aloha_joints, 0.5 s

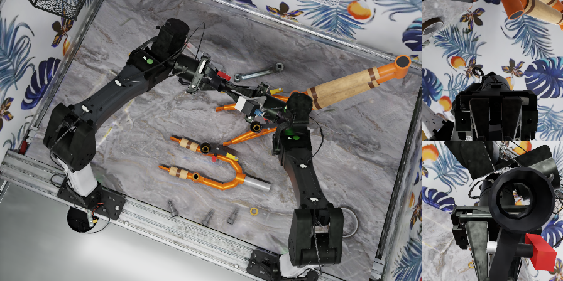R joints 23 102 67 36 -61 -31, 372 10 281, 11 99 1, 85 -10 53, 11. L joints -17 106 86 -16 69 -112, 384 21 263, -1 -98 -21, 84 -12 53, 14. Camera 15 -73 1181, 23 8 -97, 35 -94 0
[-0.300, 1.845, 1.497, -0.279, 1.205, -1.958, 0.15, 0.401, 1.777, 1.166, 0.627, -1.061, -0.548, 0.12]

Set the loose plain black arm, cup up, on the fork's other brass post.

[-0.267, 1.835, 1.509, -0.355, 1.230, -1.897, 0.33, 0.404, 1.749, 1.155, 0.556, -1.054, -0.595, 0.00]
